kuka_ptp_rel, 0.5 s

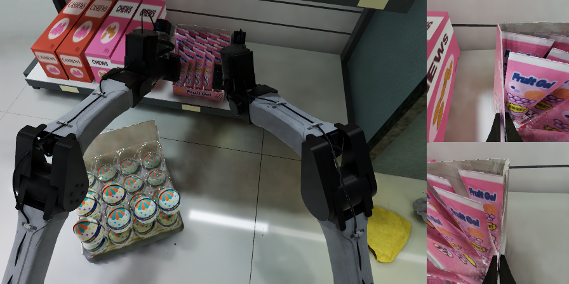R joints 23 134 109 0 19 15, 630 -102 89, 92 3 -40, -1 -99 -10, 4. L joints -21 146 132 -10 3 -4, 663 51 90, 83 -36 -42, -36 -93 9, 6. Camera 9 -17 641, 56 -5 -83, -3 -100 4

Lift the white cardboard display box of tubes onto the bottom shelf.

R: PTP_REL {A1 -0.20, A2 -1.27, A3 -0.07, A4 -0.63, A5 -0.44, A6 0.02}
R: GRIP(19.3)
L: PTP_REL {A1 0.27, A2 -0.40, A3 0.99, A4 -1.16, A5 0.49, A6 -0.18}
L: GRIP(21.1)
